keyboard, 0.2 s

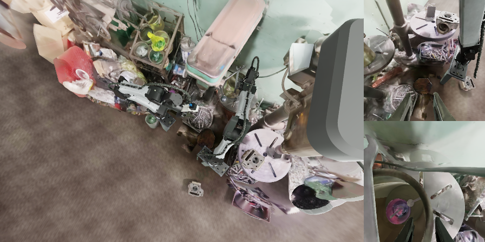R 407 1059 522, 28 82 51, 92 -7 -39, 30. L 66 971 295, 81 54 -23, -27 0 -96, 30. Camera 1680, 0 97 25, 100 0 0

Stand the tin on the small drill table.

R> a2 r19 s37 k1 e2 j1 L> x1
